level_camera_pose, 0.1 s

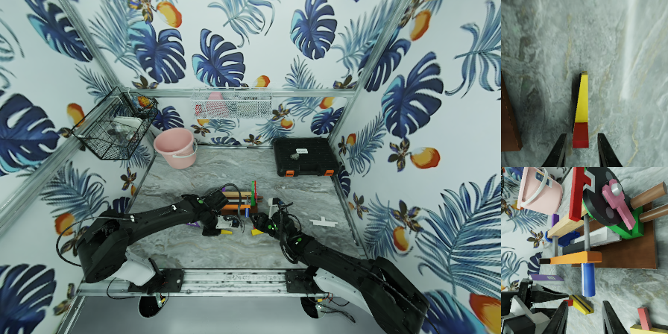R 20 705 286, -67 45 60, 59 80 6, 34. L -141 758 249, 16 99 -1, -3 0 -100, 30. Camera 808, 0 78 63, 100 0 0
R505676321433545560559580506034 L465689312516599499497500400030

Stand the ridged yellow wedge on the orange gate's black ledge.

R505676321433545560559580506035 L466691312518598500497500400030
